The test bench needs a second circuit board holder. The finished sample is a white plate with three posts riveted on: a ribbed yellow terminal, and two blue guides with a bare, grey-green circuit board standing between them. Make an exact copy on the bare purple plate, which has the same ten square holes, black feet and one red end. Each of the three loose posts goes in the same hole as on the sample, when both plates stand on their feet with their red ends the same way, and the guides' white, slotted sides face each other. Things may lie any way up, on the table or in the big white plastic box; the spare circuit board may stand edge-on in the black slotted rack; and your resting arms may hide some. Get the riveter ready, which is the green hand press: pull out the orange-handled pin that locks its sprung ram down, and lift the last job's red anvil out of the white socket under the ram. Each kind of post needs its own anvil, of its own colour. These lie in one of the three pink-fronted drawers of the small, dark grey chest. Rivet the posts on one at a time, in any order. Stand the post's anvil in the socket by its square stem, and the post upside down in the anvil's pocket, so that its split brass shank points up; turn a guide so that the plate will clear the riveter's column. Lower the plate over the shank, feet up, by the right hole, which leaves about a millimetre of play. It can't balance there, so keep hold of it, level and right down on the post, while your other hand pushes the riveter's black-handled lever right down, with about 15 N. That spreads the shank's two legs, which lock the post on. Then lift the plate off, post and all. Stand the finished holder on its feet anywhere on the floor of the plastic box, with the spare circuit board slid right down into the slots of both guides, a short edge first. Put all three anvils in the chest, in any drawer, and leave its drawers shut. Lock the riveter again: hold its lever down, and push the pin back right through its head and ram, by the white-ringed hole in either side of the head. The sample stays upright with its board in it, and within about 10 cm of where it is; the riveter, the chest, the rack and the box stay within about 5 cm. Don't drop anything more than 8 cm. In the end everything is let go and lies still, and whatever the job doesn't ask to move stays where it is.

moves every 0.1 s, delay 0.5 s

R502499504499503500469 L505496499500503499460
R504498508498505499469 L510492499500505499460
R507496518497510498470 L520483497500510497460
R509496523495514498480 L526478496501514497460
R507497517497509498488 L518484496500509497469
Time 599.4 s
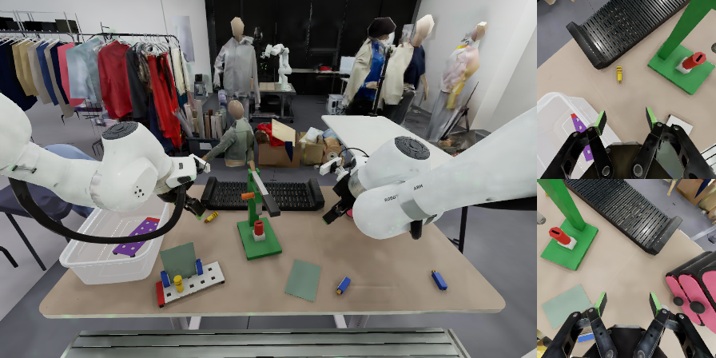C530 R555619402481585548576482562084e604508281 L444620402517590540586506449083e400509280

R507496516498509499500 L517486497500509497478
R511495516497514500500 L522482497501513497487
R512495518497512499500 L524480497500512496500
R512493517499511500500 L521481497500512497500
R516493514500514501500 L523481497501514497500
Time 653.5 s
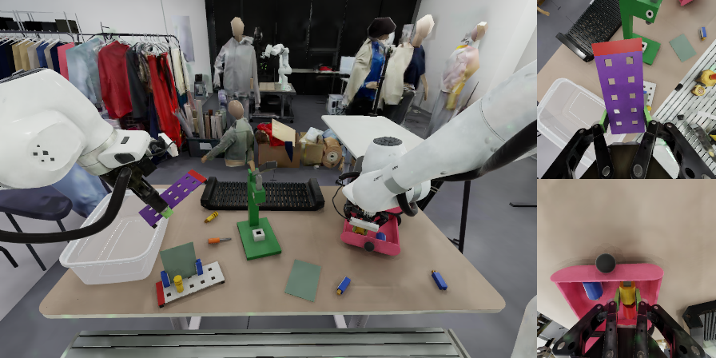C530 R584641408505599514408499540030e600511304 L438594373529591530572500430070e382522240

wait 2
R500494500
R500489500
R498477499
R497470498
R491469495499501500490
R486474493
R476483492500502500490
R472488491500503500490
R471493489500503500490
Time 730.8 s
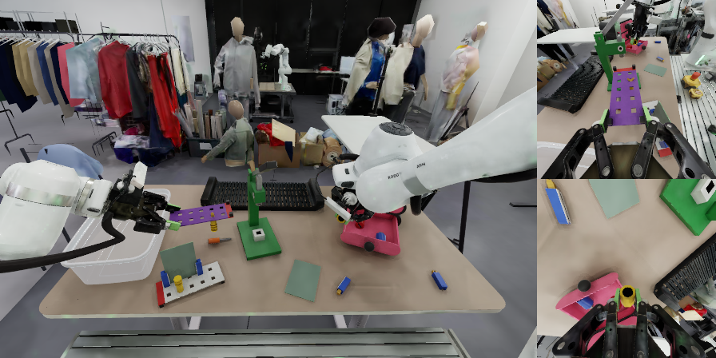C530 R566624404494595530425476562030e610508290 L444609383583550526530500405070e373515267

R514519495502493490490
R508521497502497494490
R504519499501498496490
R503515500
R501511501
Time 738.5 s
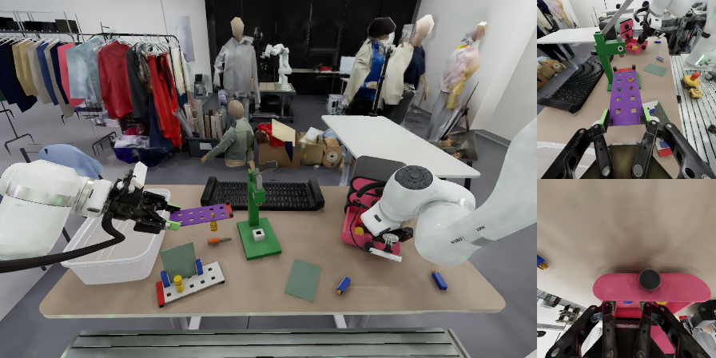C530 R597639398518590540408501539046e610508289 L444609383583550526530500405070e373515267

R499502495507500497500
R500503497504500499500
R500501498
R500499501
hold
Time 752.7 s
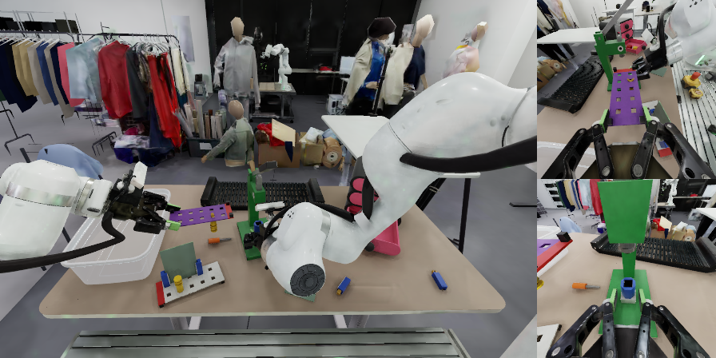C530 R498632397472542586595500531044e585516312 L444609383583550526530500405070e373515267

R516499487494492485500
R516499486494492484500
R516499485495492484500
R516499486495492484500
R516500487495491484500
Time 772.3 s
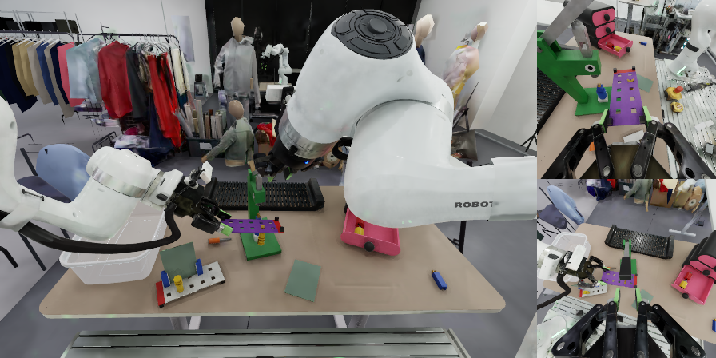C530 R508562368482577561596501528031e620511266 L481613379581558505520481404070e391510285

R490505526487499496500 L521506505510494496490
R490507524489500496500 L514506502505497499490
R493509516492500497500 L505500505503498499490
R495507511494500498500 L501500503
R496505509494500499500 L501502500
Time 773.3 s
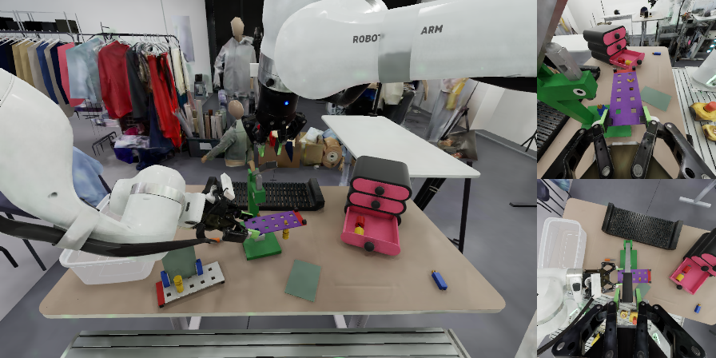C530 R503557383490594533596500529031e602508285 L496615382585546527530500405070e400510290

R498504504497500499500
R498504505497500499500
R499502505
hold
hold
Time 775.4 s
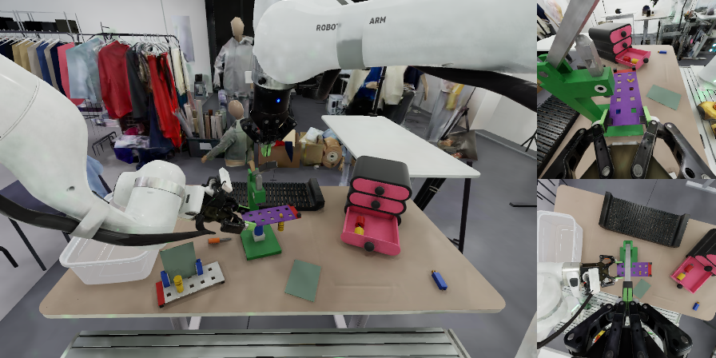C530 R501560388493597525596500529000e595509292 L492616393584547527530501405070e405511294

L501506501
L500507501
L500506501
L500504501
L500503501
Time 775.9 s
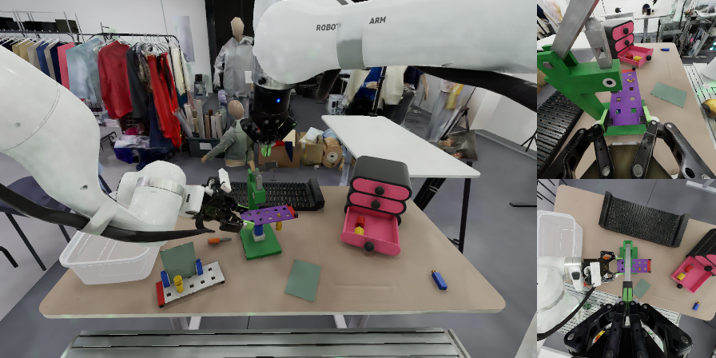C530 R501560388493597525596500529000e595509292 L492620395584547526529501404070e408511297

L500502501
L500502501
L500502501
L500502501
L500502500
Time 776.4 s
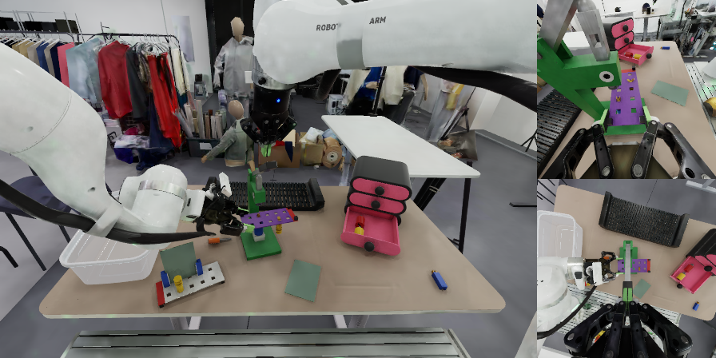C530 R501560388493597525596500529000e595509292 L492622396584547526529501404070e410512298

L499502500
L499502500
L499502500
hold
hold
R501503498
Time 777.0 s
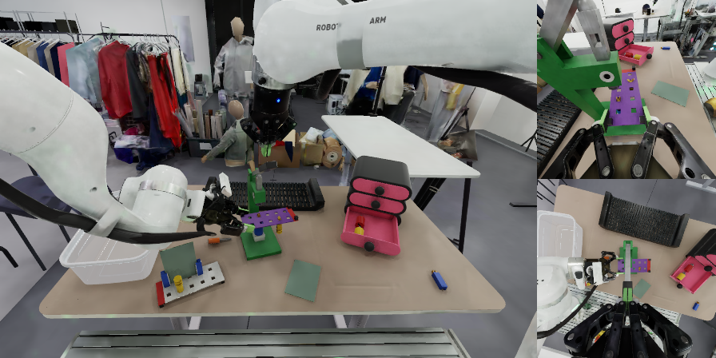C530 R501560388493597525596500529000e595509292 L492622396585546527529501404070e410512299

R501507495
R503516490
R503522487
R504527486
R504529486
R504532487
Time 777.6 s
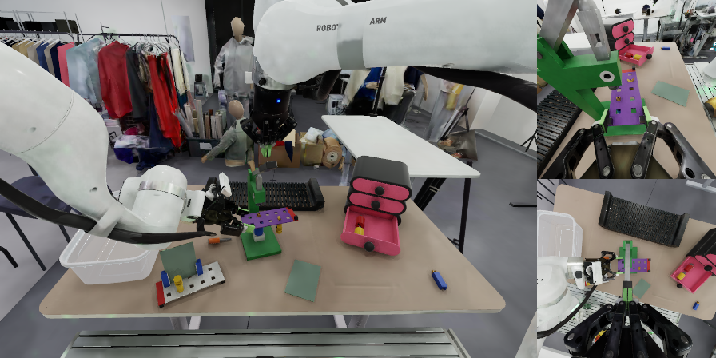C530 R501561387493597525596500529000e596509291 L492622396585546527529501404070e410512299

R503532489
R503529492
R502525494
R501515496
R501512497
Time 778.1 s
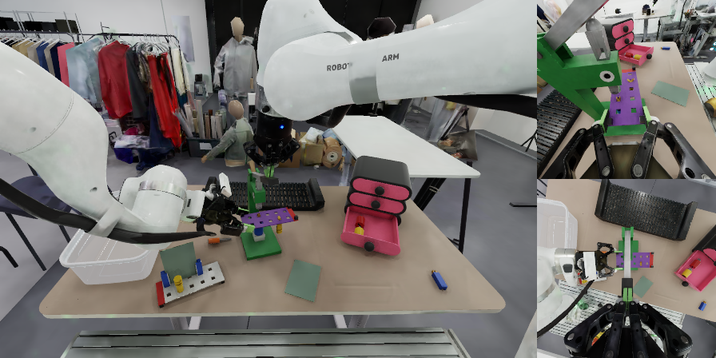C530 R503574380493597524596500529000e600508287 L492622396585546527529501404070e410512299

R501511497
R501515497
R501518496
R501518496
R500514497
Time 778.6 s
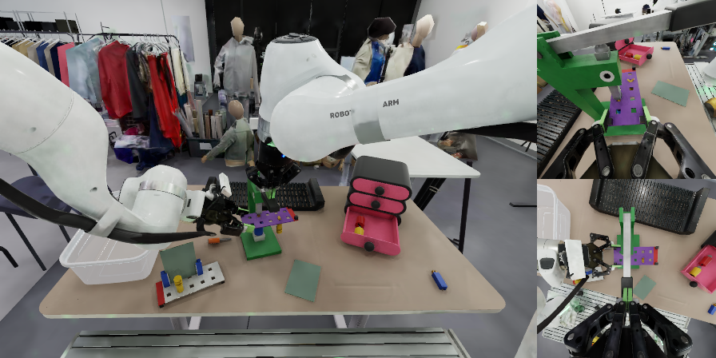C530 R504584378492597525596500529000e601508286 L492622396585546527529501404070e410512299

R500512498
R500512498
R500513497
R500512497
R500512497
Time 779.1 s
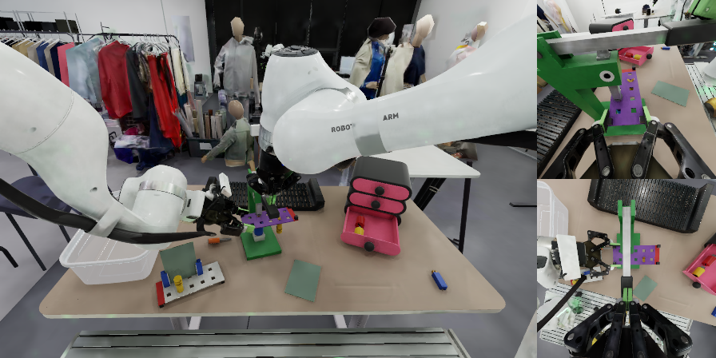C530 R504589377492596525596500529000e602508285 L492622396585546527529501404070e410512299

R500512497
R500512497
R500512497
R500512497
R500512497
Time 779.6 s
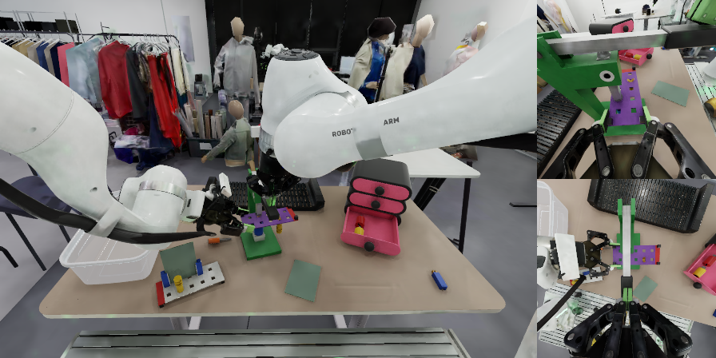C530 R504589377492596526596500529000e602508285 L492622396585546527529501404070e410512299

R500512497
R500504499499500499532
R499497500499500499532
R499482503499500499530
R497469508499500500521
R497467508499500500513
R496471510499500500505
R495472513
R495468515
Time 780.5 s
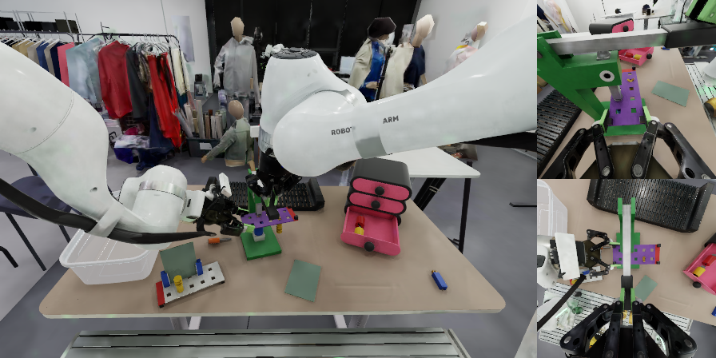C530 R504587377493596526596500529019e601508286 L492622396585546527529501404070e410512299

R496479510
R500481510497500499500 L500498500
R503477514496500499500 L500495500
R503477514496500500500 L500495500
R514487506492502499500 L500488499
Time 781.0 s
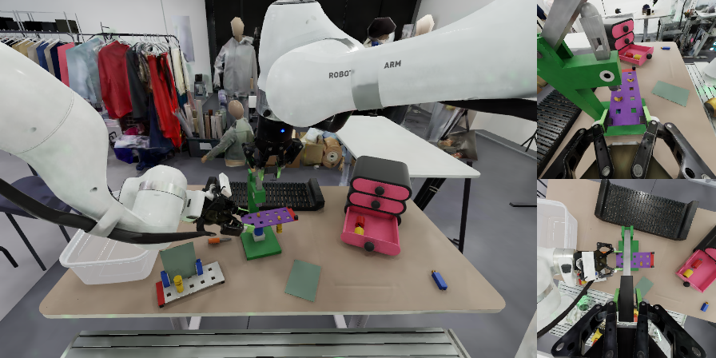C530 R503569383492596525596501529032e599508288 L492622396585546527529501404070e410512299

R522497500487503499500 L500481499
R530499501487503499500 L500479499
R531502500489502499500 L500485499
R528513495492502499500 L501493498
R528516495494502500500 L502495499
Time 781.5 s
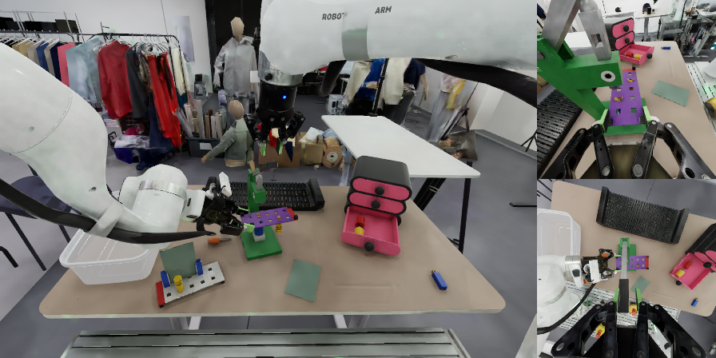C530 R505560387493598518596502527032e596509293 L492621396584547527530501404070e409512298

R530518495495502500500 L501496499
R530517495496502500500 L501496500
R529518496496502500500 L502496497
R529518496496503500500 L503496494
R529518496495503500500 L505497484
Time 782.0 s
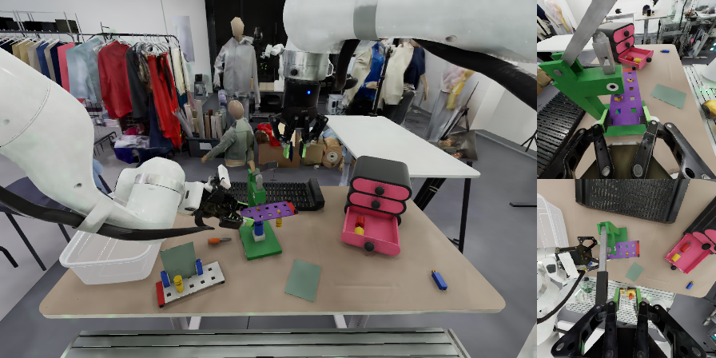C530 R522563386496600499598504521032e598509294 L491616396584547527530501404070e406511296

R528517496496502500500 L507498476
R529518496496502499500 L504497473499501501490
R530517495496502499500 L499497475497501502490
R530518496496502500500 L487495484494502505490
R530517496496502500500 L478495489492504508490
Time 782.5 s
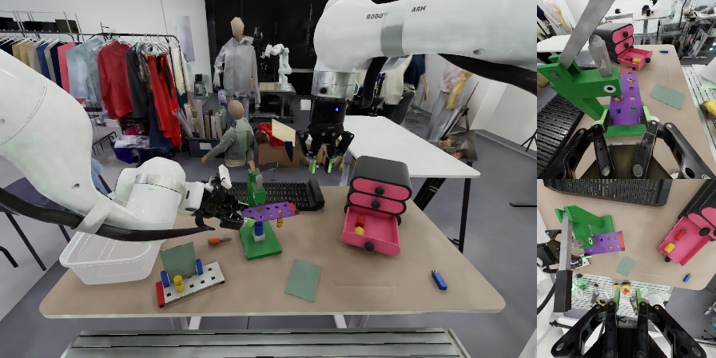C530 R538572384497600491599504515032e604508289 L492616393584547526529501404070e404511294

R529518496496502500500 L469493497491504509490
R528518496497502499500 L465494499491504507490
R529519496498503499500 L465495498493503505490
R529519496 L466494498495502504490
R529519496499502500500 L467494498498501502490
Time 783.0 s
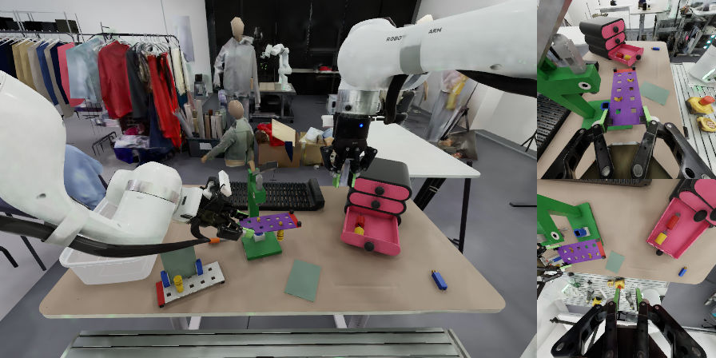C530 R554581382498598483599504510032e608508286 L489615383581555520526496404070e397510288

R529519496499502500500 L466494498
R529519497498502500500 L465495498501500498490
R529519497499502499500 L466494498502500497490
R529519497499502499500 L467494499505498494490
R529519496499502499500 L467494499508497492490
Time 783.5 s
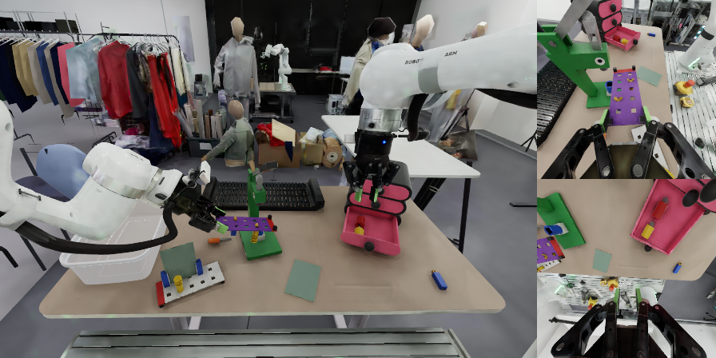C530 R569591379498598478600503505032e612508283 L471613383576564511524488404070e388510282

R530518496498502500500 L469494498509497490490
R530518497499502500500 L471495498510497490490
R528519497499502500500 L480495500507498493490
R528520496499502499500e497500499 L488496500505498495490e496503492
R528520496498502499500e495499503 L497496500502499498490
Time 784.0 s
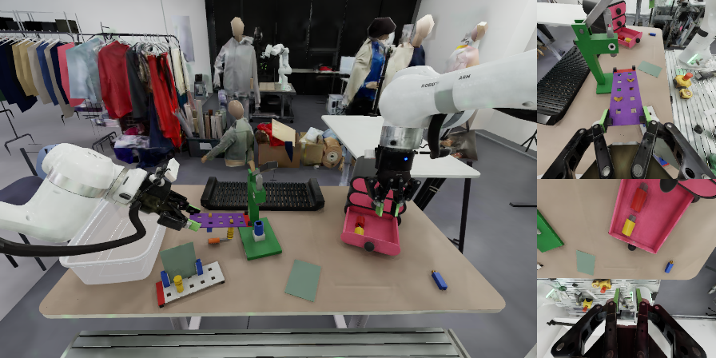C530 R585600377498597475600502501032e614508281 L453611383580557517526493404070e379512274

R528521497497502499500 L499498500
R526523498496502499500 L502499499
R526524498496502499500
R526524497496502499500
R525525497496501499500
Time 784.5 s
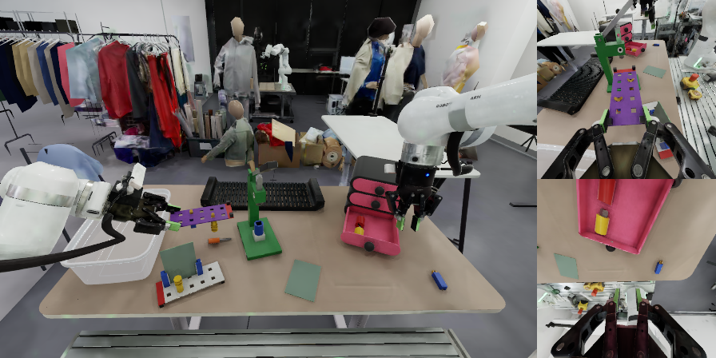C530 R600610374497596471600501496032e615508281 L443609383585546527530500405070e373515268

R524523497496501500500
R521520498497501500500
R516514499498501500500
R512511500498501499500
R510511499
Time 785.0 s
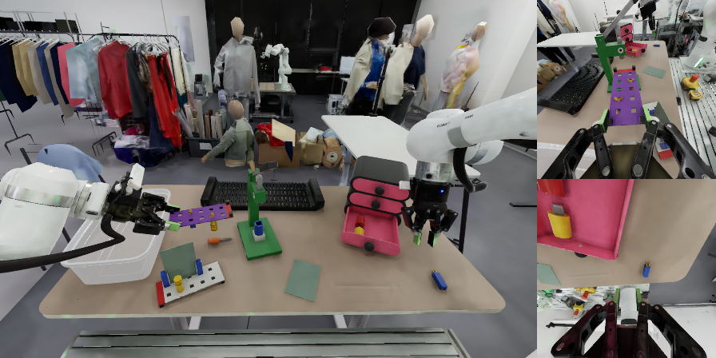C530 R614622372498593464600499492032e613508287 L444609383585546526530500405070e373515268

R511510500499500500500
R509508500499500500500
R507506500
R504505501
R505505501499500500500
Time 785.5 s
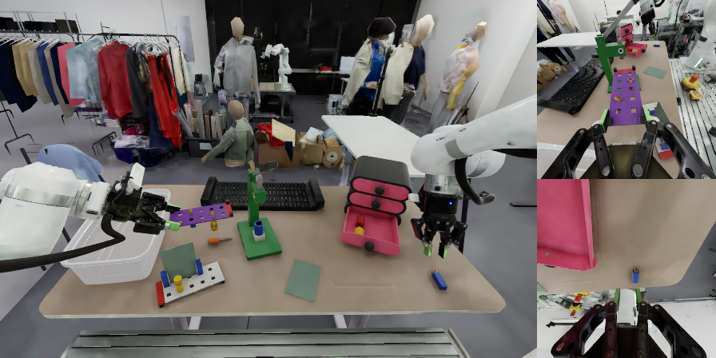C530 R622630370498591459599498490032e612509294 L444609383585546527530500405070e373515268

R506505500
R506506500499501500500
R503504501
R502502501
R501501502
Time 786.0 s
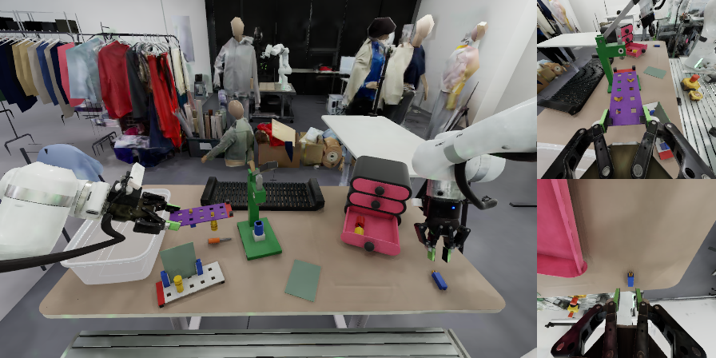C530 R625632370497591458599498489032e611509297 L444609383585546527530500405070e373515268

hold
hold
hold
hold
hold
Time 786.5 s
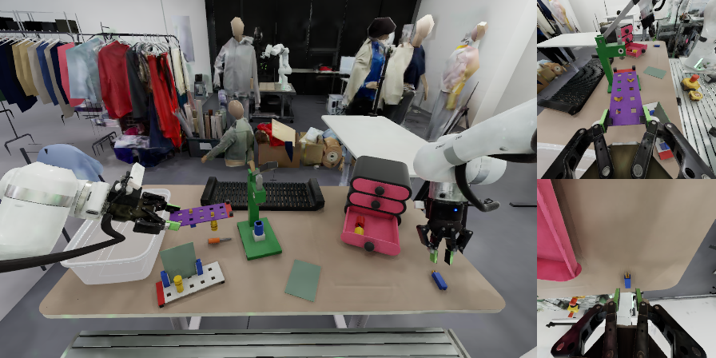C530 R626634370497590457599498489032e611509298 L444609383585546527530500405070e373515268

hold
R499507497
R499513493
R499517491500499501500
R499515493
R499511495
R499509495
R499505497
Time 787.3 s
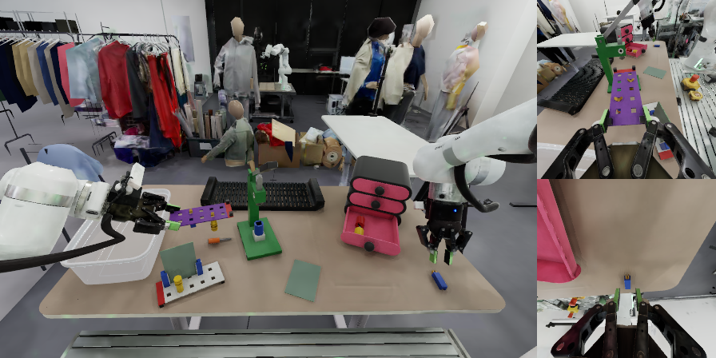C530 R626636369497590457599498489032e611510299 L444609383585546527530500405070e373515268

R499504498500500501500
R500505497
R500508496
R499508496
R499506497
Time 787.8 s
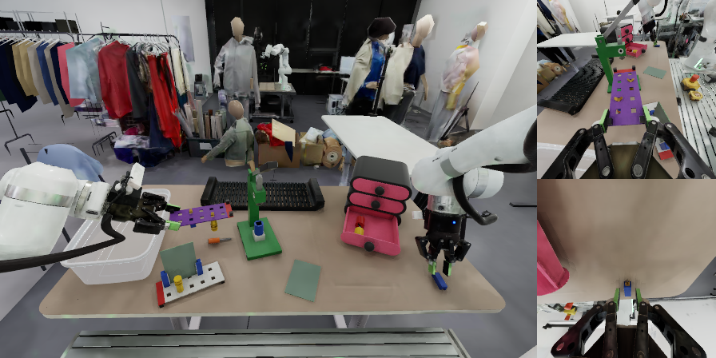C530 R626642366497590457599499489032e610510300 L444609383585546527530500405070e373515268

R499503499
hold
hold
hold
R500500500500499501468
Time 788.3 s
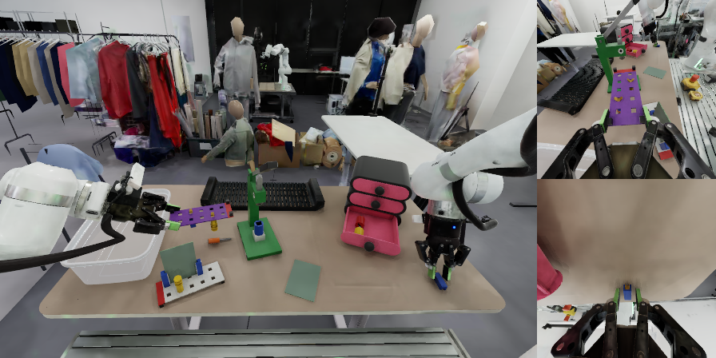C530 R626645364496590457599500489032e610510301 L444609383585546527530500405070e373515268

R500500500500499501468
R500500500500500500470
R500500500500500500479
R500500499500500500484
R500500499500500500485
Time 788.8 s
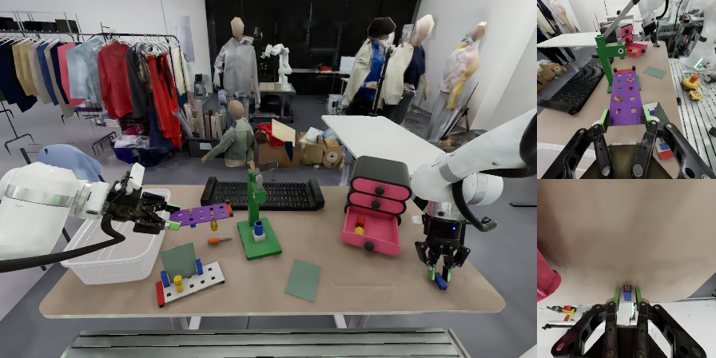C530 R626645364496590457600500490030e610510301 L444609383585546527530500405070e373515268

R500500499500500500485
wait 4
R500494500
R500488500
R498476501500499501490
R497469502
R488472505502496504490
R481479507504493507490
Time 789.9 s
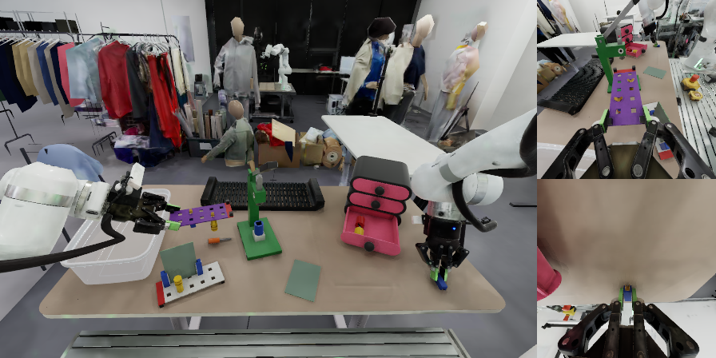C530 R626645364495590457599500490016e610510300 L444609383585546527530500405070e373515268

R471490509505490511490
R467494510505488513490
R465497512505488513490
R466496512505488513490
R467495512506488513490
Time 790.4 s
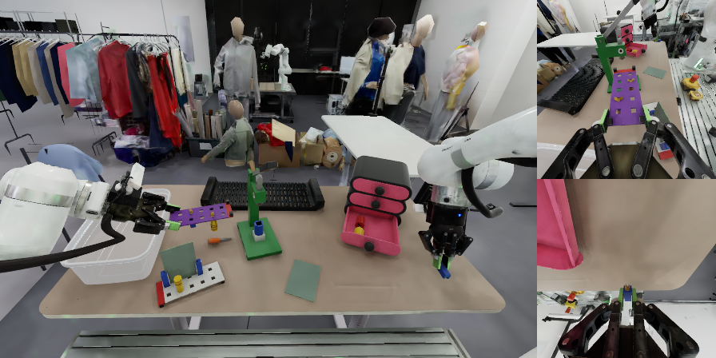C530 R621633366493591460600506496016e612509293 L444609383585546527530500405070e373515268

R467495512506488513490
R466496512506488513490
R466496513506488513490
R467496514507489513490
R466496514507489512490
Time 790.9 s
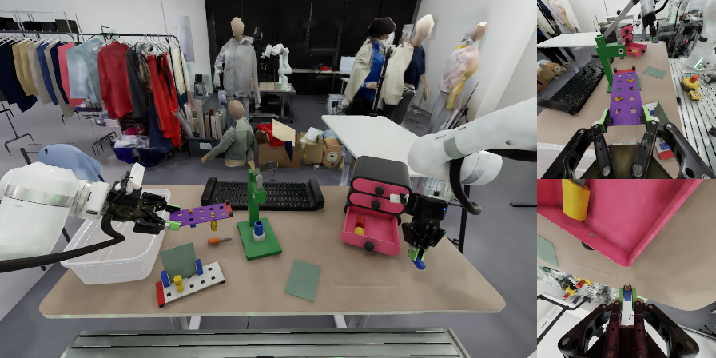C530 R604630371480591465593529521016e612509291 L444609383585546527530500405070e373515268

R466496513507489512490
R467496513507489512490
R467497514507489513490
R467496514507488513490
R466496514508488513490
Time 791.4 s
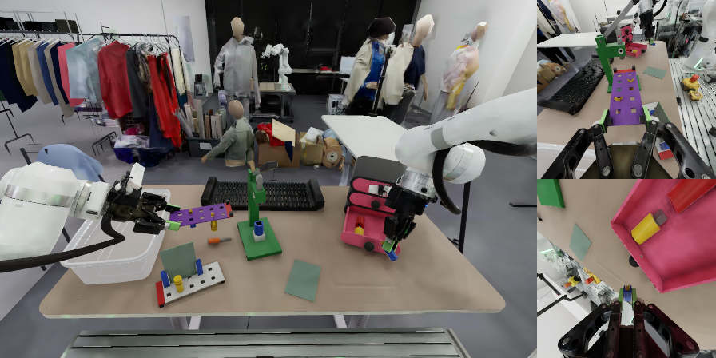C530 R587628377466589470577545545016e611509293 L444609383585546527530500405070e373515268

R466495513508489512490
R466495513508490512490
R466495514508490512490
R466497514509490513490
R466496513509490513490
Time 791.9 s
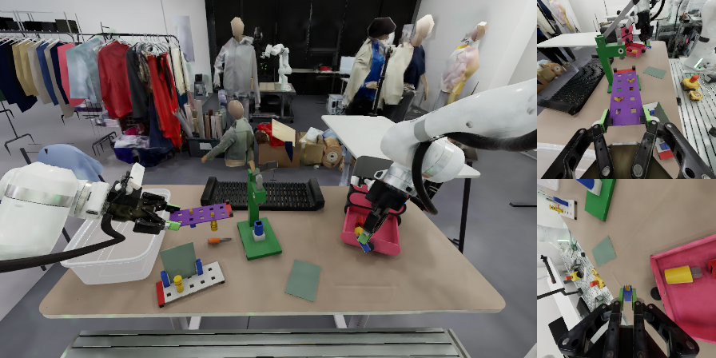C530 R569626383452583473553552567016e607509298 L444609383585546527530500405070e373515268

R466495513509490513490
R466495514509490512490
R465496514510491513490
R465496513510491513490
R466495513509491513490
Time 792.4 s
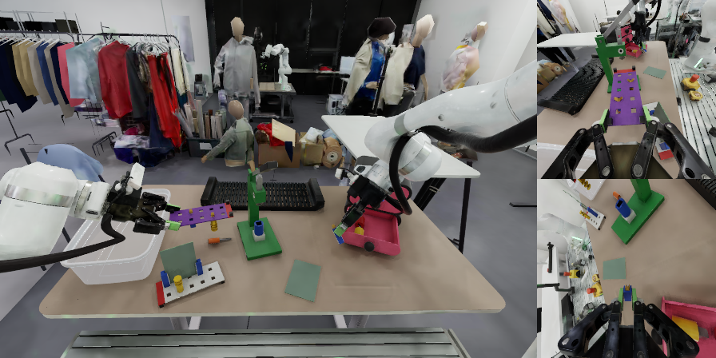C530 R552624388439575475527549583016e602511304 L444609383585546527530500405070e373515268

R466495514509490512490
R466495515510491513490
R466495514510492513490
R469495513510493513490
R472495512509494511490
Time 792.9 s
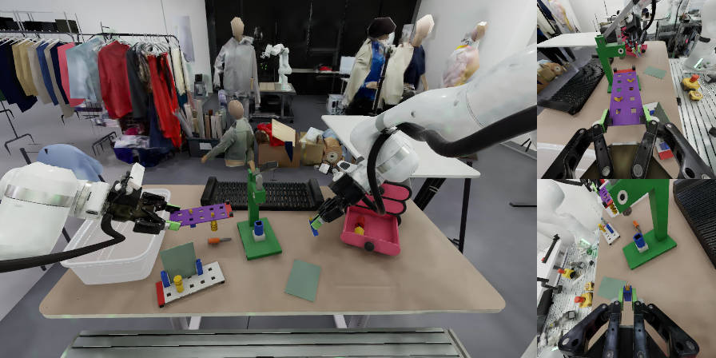C530 R535621394427564476501536593016e595513311 L444609383585546527530500405070e373515268

R479497509506496509490
R483497507505496507490
R486497507505497506490
R486497507504497505490
R488498505503498505490
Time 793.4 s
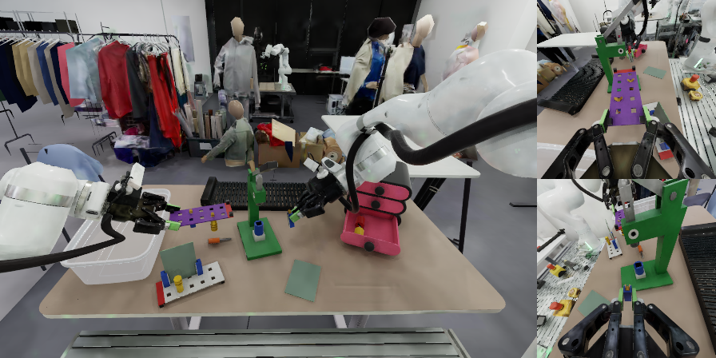C530 R518619400418552475481516597016e589518318 L444609383585546527530500405070e373515268

R491498505502498504490
R494498504502499503490
R493497503502498503490
R492498503502498503490
R491499504502498503490
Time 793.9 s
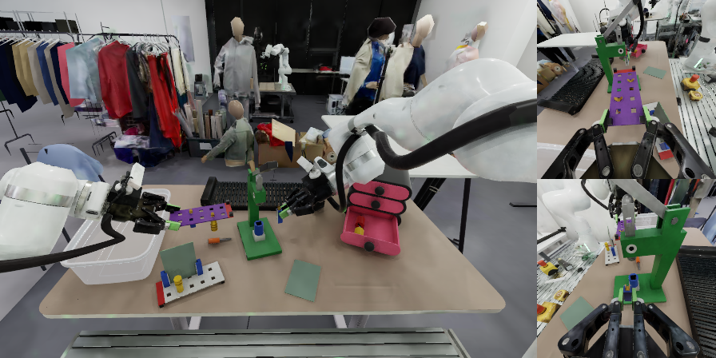C530 R512618403415546474474507596016e586520322 L444609383585546527530500405070e373515268

R493499504502499502490
R496499502
R498499501
R498499501
R498499501
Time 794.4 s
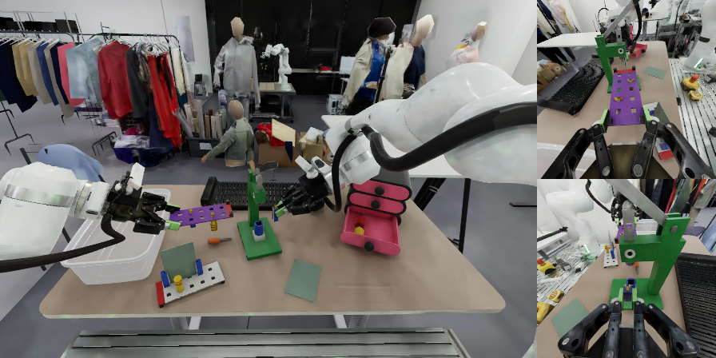C530 R509618404414543473471502596016e585522324 L444609383585546527530500405070e373515268

hold
hold
hold
hold
R497500500
R495500499
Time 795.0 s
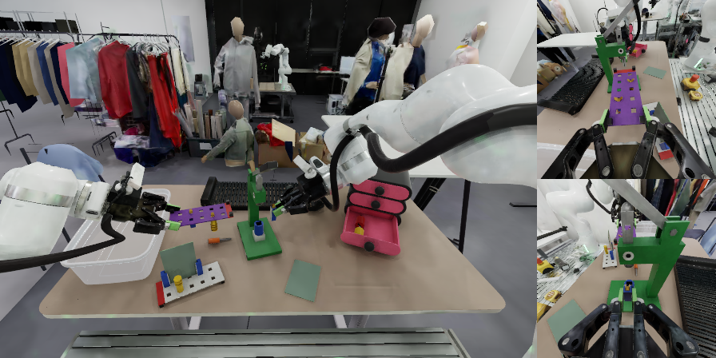C530 R508618404413542473471501596016e584522324 L444609383585546527530500405070e373515268

R494501499
R494501498
R494500498
R493500498
R493500498
R493500498
R495500499
R495501499
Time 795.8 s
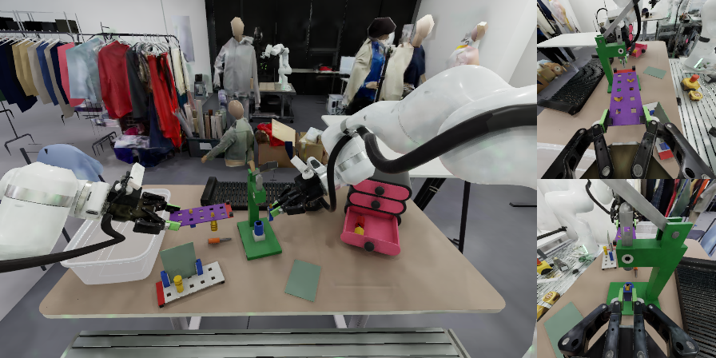C530 R505618403413542473471501596016e584523324 L444609383585546527530500405070e373515268

R494501498
R493501498
R493500498
R493500498
R495500499
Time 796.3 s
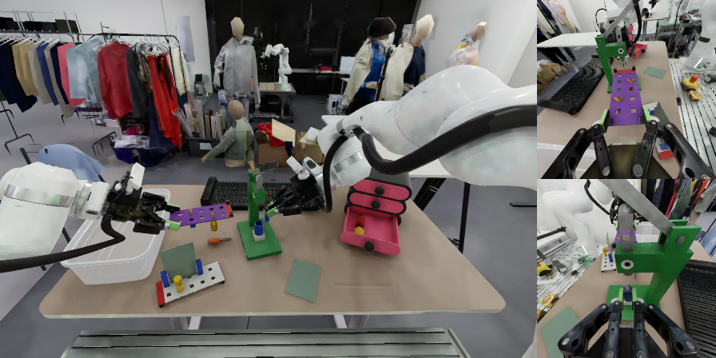C530 R502618403413542473471501596016e583523324 L444609383585546527530500405070e373515268

R495501499
R495501498
R493501497
R495502498
R498503500
